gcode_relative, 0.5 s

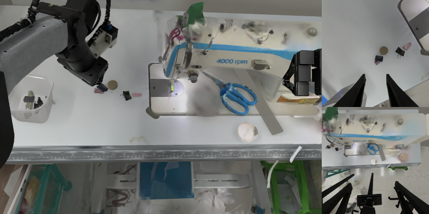R 277 -300 320, 46 -1 -89, -1 -100 0, 93. L 457 106 82, 24 -12 -96, -59 -81 -5, 45. Camera 5 2 691, 51 -10 -86, -4 -100 9

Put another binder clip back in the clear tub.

T2 G91 G1 X-4.2 Y1.0 Z-19.7 A0.6 B2.3 C-0.7 S45.9
